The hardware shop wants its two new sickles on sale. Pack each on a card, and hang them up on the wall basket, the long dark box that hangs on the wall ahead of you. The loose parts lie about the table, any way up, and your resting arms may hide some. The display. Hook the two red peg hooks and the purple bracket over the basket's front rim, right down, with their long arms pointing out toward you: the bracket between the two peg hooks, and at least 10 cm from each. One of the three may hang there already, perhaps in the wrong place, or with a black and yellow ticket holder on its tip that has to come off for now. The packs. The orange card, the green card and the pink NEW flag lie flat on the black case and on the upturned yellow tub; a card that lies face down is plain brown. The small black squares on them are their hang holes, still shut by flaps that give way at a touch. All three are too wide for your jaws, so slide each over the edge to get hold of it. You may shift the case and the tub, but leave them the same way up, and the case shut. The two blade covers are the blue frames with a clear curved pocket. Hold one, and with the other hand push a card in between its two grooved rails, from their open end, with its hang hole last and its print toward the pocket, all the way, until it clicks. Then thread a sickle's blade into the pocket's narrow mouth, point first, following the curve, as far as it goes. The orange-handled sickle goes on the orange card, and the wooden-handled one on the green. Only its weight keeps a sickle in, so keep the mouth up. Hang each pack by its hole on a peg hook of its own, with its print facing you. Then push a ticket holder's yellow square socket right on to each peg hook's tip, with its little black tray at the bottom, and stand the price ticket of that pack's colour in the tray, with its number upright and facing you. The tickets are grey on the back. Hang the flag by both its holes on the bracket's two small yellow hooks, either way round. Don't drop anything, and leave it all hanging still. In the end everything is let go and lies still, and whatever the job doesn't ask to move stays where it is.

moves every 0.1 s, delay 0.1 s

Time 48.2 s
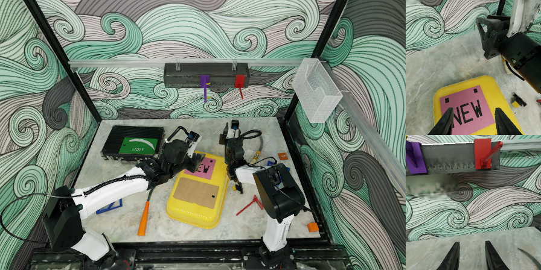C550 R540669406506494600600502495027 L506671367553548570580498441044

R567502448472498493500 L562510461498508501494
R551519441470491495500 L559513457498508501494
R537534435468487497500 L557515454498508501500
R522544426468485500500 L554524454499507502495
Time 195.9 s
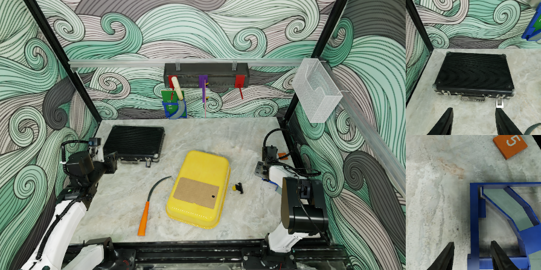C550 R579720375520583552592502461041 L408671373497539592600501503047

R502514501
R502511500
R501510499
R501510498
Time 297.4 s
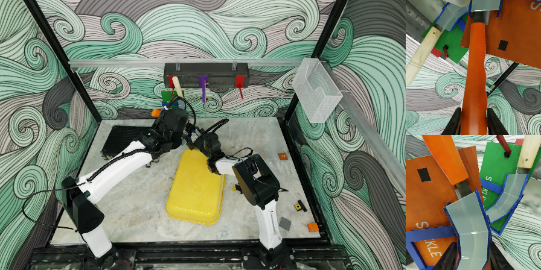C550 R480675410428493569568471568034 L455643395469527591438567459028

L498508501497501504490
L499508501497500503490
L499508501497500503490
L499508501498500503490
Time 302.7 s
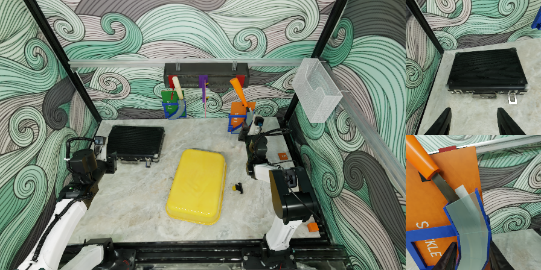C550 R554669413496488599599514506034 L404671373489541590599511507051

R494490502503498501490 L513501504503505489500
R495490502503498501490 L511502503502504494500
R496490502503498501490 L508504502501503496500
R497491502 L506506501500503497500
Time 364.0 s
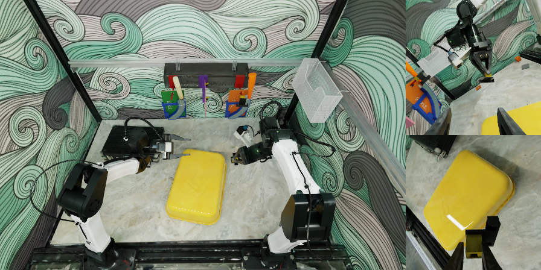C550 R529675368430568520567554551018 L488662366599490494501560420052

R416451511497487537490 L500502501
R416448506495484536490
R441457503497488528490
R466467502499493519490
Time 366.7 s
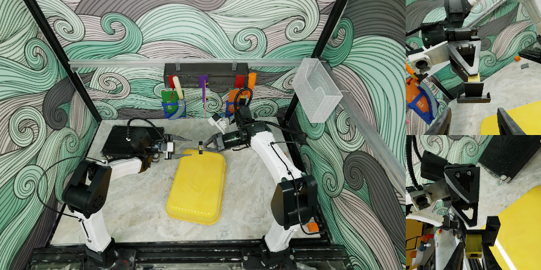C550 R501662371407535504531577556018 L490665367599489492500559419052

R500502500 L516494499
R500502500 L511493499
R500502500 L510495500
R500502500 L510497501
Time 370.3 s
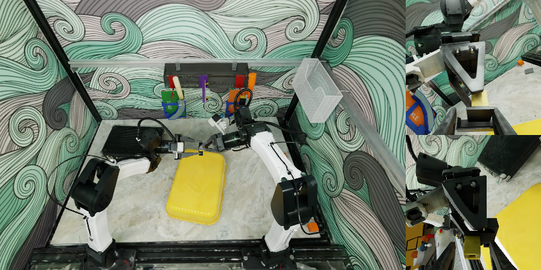C550 R501662371407536504532577555038 L499663366599487491501559420040

hold
R516493500
R533487500500501499500
R547491500504507495500
R552498495506512492500
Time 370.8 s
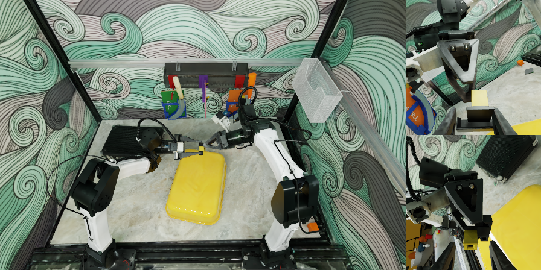C550 R510659374408537509536575556038 L499663366599487491501559420040

R550508490510518488500 L493496510494489499490
R550509490515522484500 L486491519489478498490
R551509496519526481500 L481484523485470497490
R553509505521528480500 L478471526485466496490
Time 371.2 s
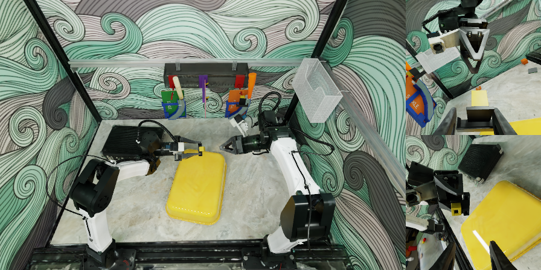C550 R525661369417547530555563554038 L498665369599488507512550414040

R555513510520530480500 L476466529485464495490
R557514513520531480500 L475471532484463495490
R558512513521532479500 L475479533481462496490
R560509512522532479500 L474484532480462496490
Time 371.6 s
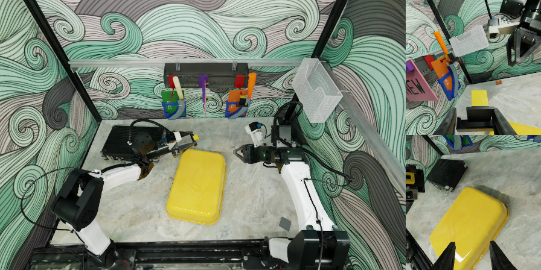C550 R539666369436553556577544547038 L493656378591487538540539417040

R561506512523533479500 L475485529479462496490
R563504512523533480500 L473484528480462496490
R563503511524533480500 L471482529480462496490
R564500510525534480500 L470476530482462496490
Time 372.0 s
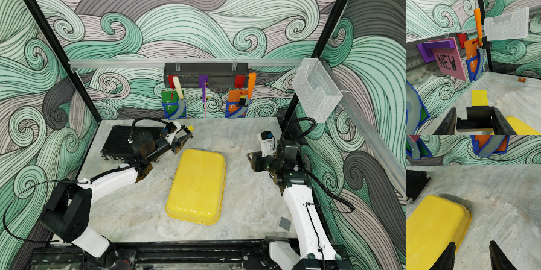C550 R555671369466551579594519528038 L488654387572497570569522431039

R547494509520525485500 L468471528483461496490
R531486509515517491500 L467472525483461496490
R519481508511510495500 L466475523482461496490
R512486505508506497500 L466481522481461496490
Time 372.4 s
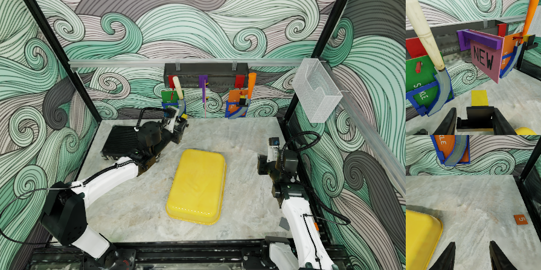C550 R565674370490542590599503510038 L481646398542508590590509457039

R509490502506505498500 L467492523480463498490
R507492501505504499500 L469502522479465499490
R505494500504503499500 L474510526483473501490
R503497499503502500500 L479511529487481502490
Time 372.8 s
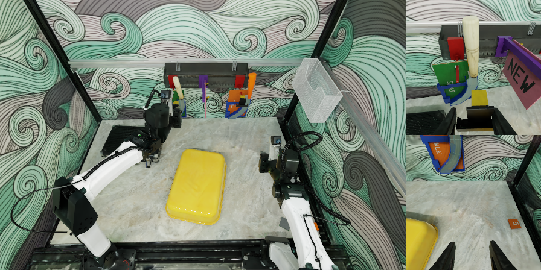C550 R568671371494538592600500506038 L473638411506523597600499494039

L485511519492490502490
L489507509495495502490
L491500501498497501490
L495493500
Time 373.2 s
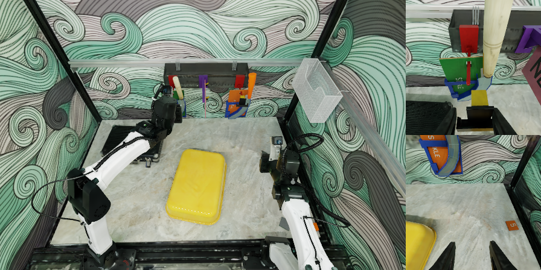C550 R568670371495536593600500505038 L470644415499531595600501501039

L496491500
L496490500
L497490500
L497492501
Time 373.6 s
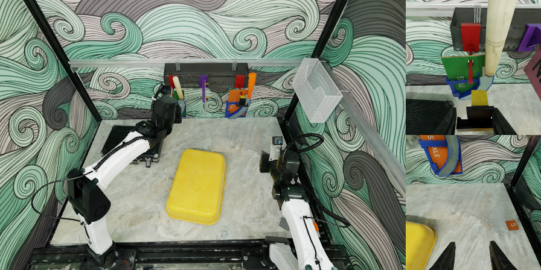C550 R568670371495536593600500505038 L470643415498531595600501502039

L498495500
L498497500
L499498500
hold
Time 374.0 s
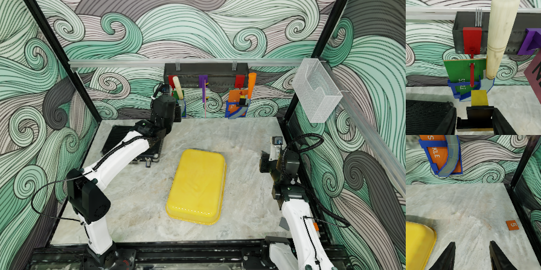C550 R568670371495536593600500505038 L469642416498530595600501502039

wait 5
L498499502498501500490
L497499504497501499490
L497500505496501499490
L499507507494502499490
L501516508492503499490
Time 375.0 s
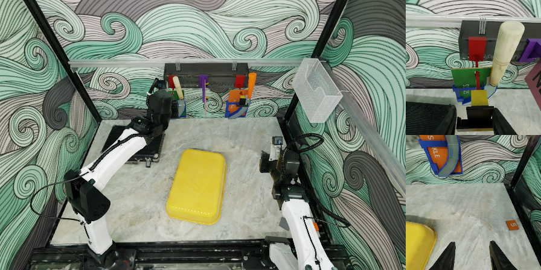C550 R568670371495536593600500505038 L467636416497529596600499503039

L503521508491504500490
L504521505492503500490
L506518503494503500490
L508516501495503500490
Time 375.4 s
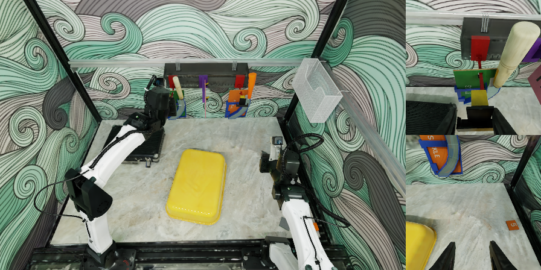C550 R568670371495536593600500505038 L465638418498534594600499502039

L507514502496502500490
L507513502497502500490
L507513503497502500490
L506512502497501500490
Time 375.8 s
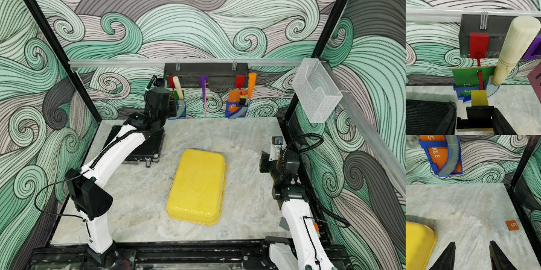C550 R568670370495536593600500505038 L466639418499535594600499501039

L504509501
L502504500
hold
L501497499
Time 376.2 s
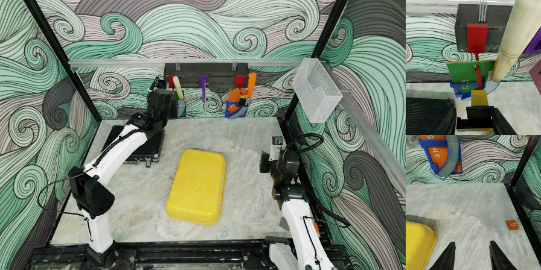C550 R568671370495536593600500505038 L467642419500538593600499501039

L500497499
L500497500
L499497500
L499498500
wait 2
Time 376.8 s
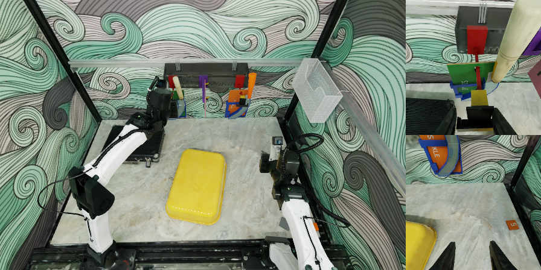C550 R568671370495536593600500505038 L467641419500537593600499501039

hold
L502503500
L503505499499501501490
L503506500
L503509501
L504511502498501502463
L504513503498501502471
L504515503497501502471
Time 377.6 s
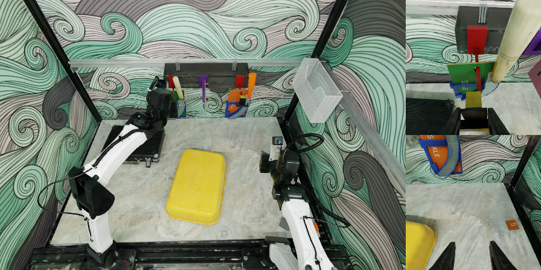C550 R568671370495536593600500505038 L467642419500538593600499501029

L502514505498500502471
L500511507
L500511509
L502511511
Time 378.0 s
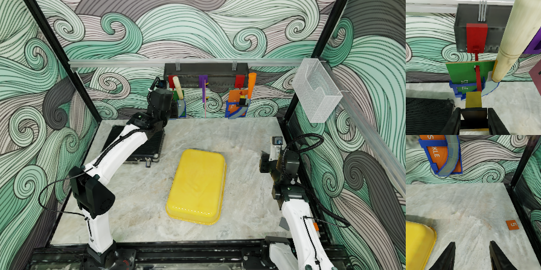C550 R568671370495536593600500505038 L467642419500538592600499501029

L500500500500500500490
hold
hold
hold
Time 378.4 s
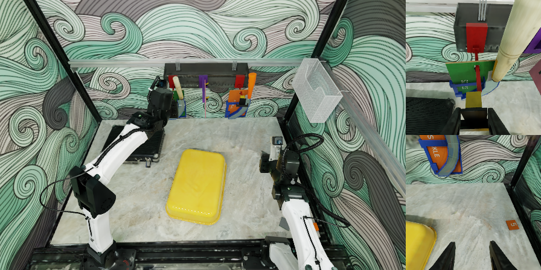C550 R568671370495536593600500505038 L467642419499539592600499501029

L502503500
L503506500500501500490
L505508500
L505510500
L503510502
L500509503
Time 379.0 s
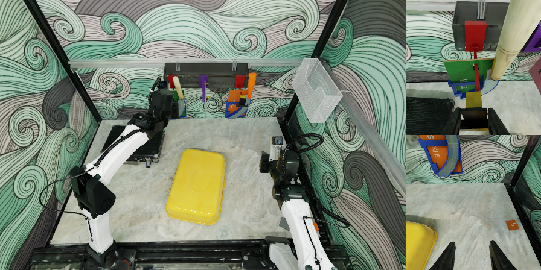C550 R568671370495536593600500505038 L468643419500538592600499501029

L500509506500500501490
L502508508
L502508508
L502507511
L502506514
L502506515
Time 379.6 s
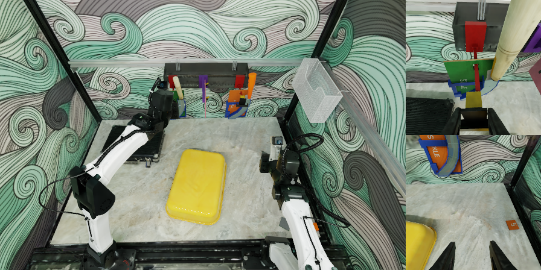C550 R568671370495536593600500505038 L468643419499538592600500501029

L500500500
L500500500
L500501500
hold
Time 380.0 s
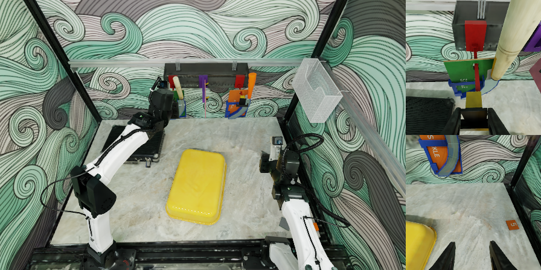C550 R568671370495536593600500505038 L468643419499539592600500501029

hold
L501499496
L502499493
L503499491
L501499491500501500490
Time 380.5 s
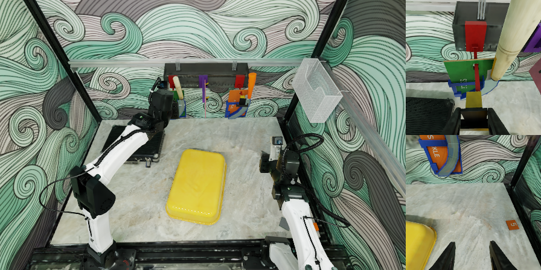C550 R568671370495536593600500505038 L468644419499538592600500501029

L499495494
L497489498
L496485501503500498490
L497484500503500498490
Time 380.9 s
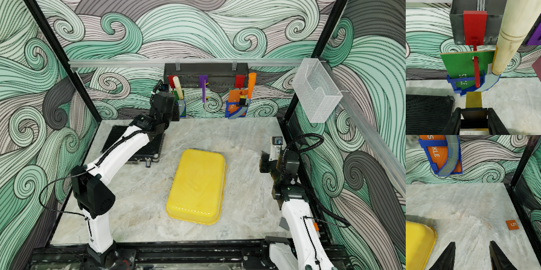C550 R568671370495536593600500505038 L468646418499540592600501500029

L499484499503500498490
L498484499503500498490
L498485499503500498490
L499485499503500499490
L499485499503500499490
L498486499503500499490
L498490499
L498495499
L498495499
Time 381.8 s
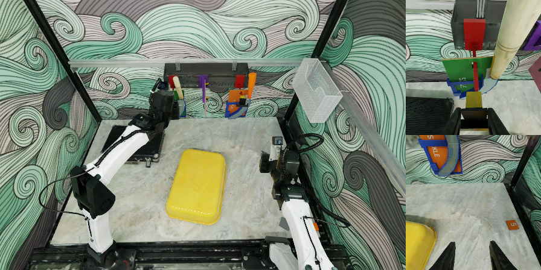C550 R568671370495536593600500505038 L468644419500538592600500500029

L498495499
L499495499
L499496499
L499497499
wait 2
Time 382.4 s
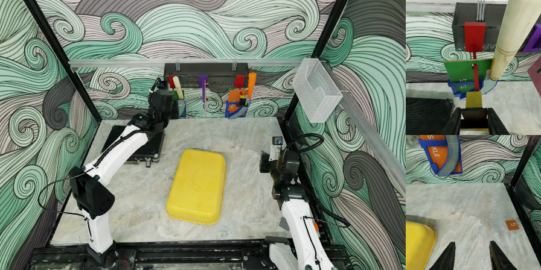C550 R568671370495536593600500505038 L468642418500538593600499500029

hold
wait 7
L502501501497499504490
L505502501495498507490
L505506502495498507490
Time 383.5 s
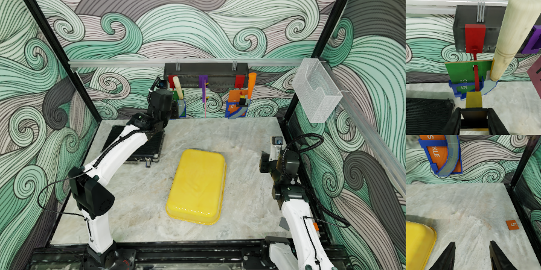C550 R568671370495536593600500505038 L467638418499536593600499501029

L505524504493499508490
L508541504490500508490
L510543505490501508490
L508538506491501506490
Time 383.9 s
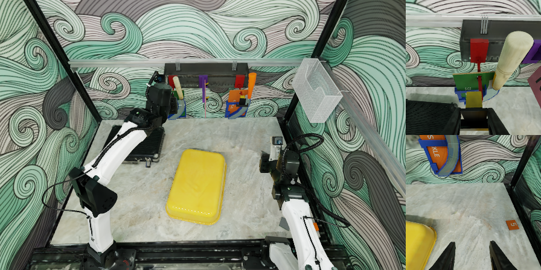C550 R568671370495536593600500505038 L466637419496536593600502503029

L506532507493500505490
L506528508494500504490
L507526510494500504490
L507524512495501503490
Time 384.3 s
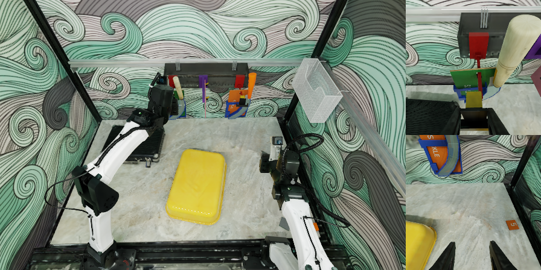C550 R568671370495536593600500505038 L467639420496537593600503503029

L506522513495501503490
L506522512495501503490
L505521514495501503490
L505523511494501503490
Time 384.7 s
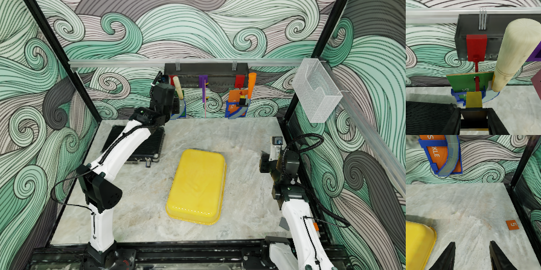C550 R568671370495536593600500505038 L467638423496536593600503503029

L505525508494501503490
L505526505493501503490
L505526504494502503490
L506526504494502503490
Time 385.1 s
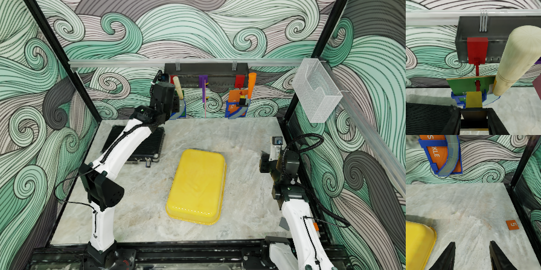C550 R568671370495536593600500505038 L467638424495536593600503504029

L506525505494501503490
L505525505494501503490
L504521504495501502490
L502518502495501502490
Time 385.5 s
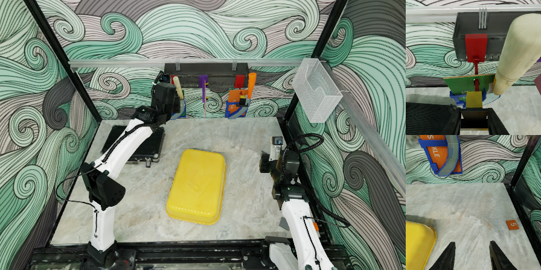C550 R568671370495536593600500505038 L468640424495537593600504503029

L500500500500500500490
hold
L500500499
hold
L502500493499500501490
L503501486498501501490
L504501480497501502490
L502502476496501502490
L502502476495501502490
L501505475495501502490
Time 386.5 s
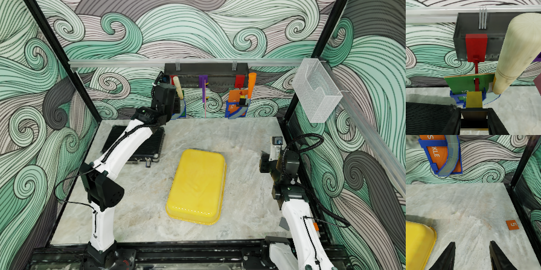C550 R568671370495536593600500505038 L468640423495537593600505504029

L501508477495501502490
L501510477495501502490
L500510483495501502490
L499510488495501502490
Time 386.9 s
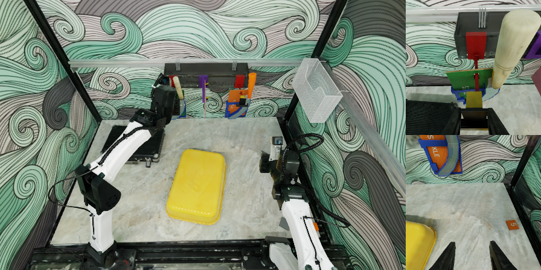C550 R568671370495536593600500505038 L468640421495536593600504504028

L498509492495500502490
L497509492495500502490
L498509492495500501490
L498509492495501501490
L499509491495501502490
L500509491495501502490
L500509491495501502490
L499509492495501501490
L498508493495500501490
L498508493496500501490
L498507494496501502490
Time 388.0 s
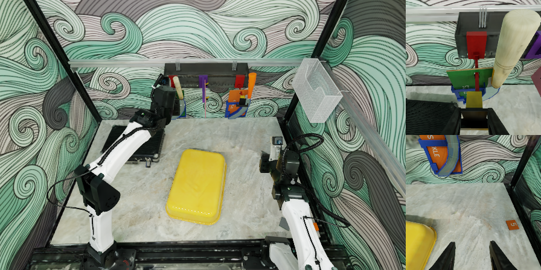C550 R568671370495536593600500505038 L468640420495536593600504504028

L499507495496501502490
L500506498497500502490
L501493503503499498490
L503478508509498495490
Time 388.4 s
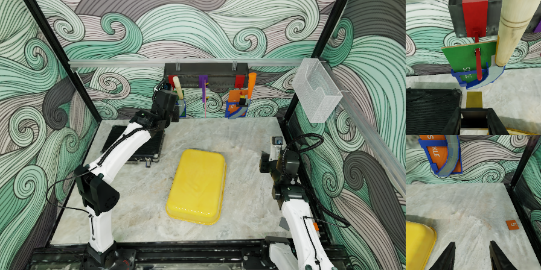C550 R568671370495536593600500505038 L467649416494548587599510501028

L503474508511498494490
L503474508511499494490
L502475508510499495490
L501479506508499496490
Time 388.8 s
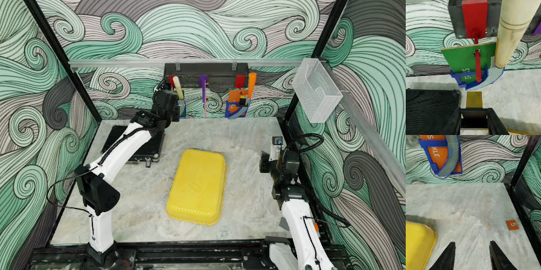C550 R568671370495536593600500505038 L467647418495545589600508501028

L500483503506499497490
L500487502504499498490
L500490500503499499490
L500492500
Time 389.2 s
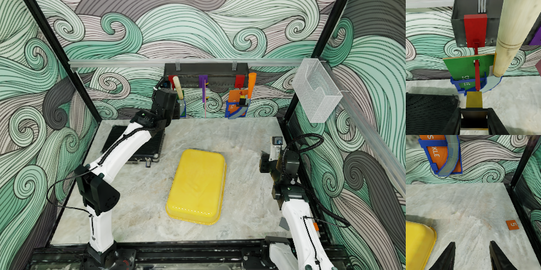C550 R568671370495536593600500505038 L467644419495541591600506503028

L500496499
hold
hold
hold
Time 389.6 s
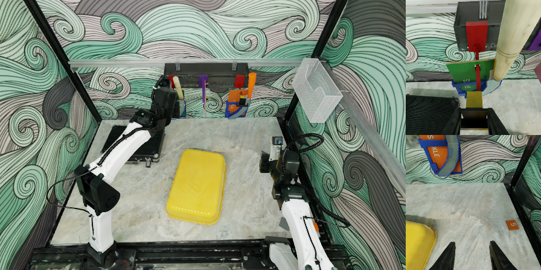C550 R568671370495536593600500505038 L468643419495540591600506503028

L503501497499500499490
L505500496498500498490
L505500497498499498490
L503502498
L501510500496499500490
L500518501495500502490
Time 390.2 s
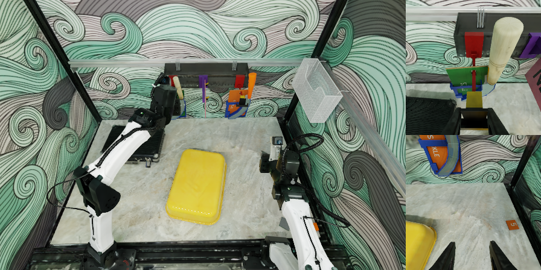C550 R568671370495536593600500505038 L469637418496538593600501504028

L500519501495500503490
L501518502495500503490
L501518502495500502490
L501516502496500502490
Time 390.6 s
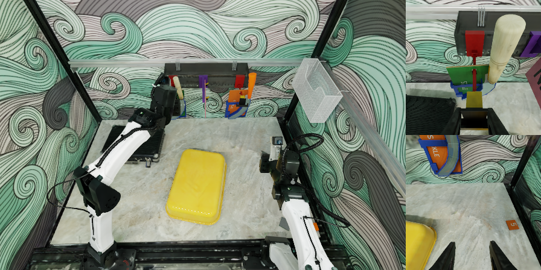C550 R568671370495536593600500505038 L469640418495540592600503504028

L500510501
L500503500
hold
hold
